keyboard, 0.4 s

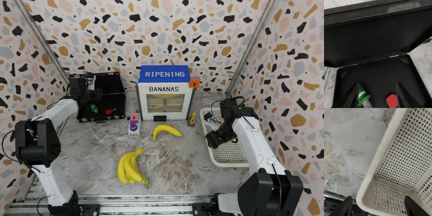R 267 631 323, 0 100 10, 89 -4 45, 79. L -384 620 641, 2 54 84, 100 6 -6, 56. Camera 795, 1 77 64, 100 -1 0

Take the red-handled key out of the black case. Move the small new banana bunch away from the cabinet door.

R> a42 r2 w17 q10 l1 x1 L> d4 f12 s11 k9 e3 j1
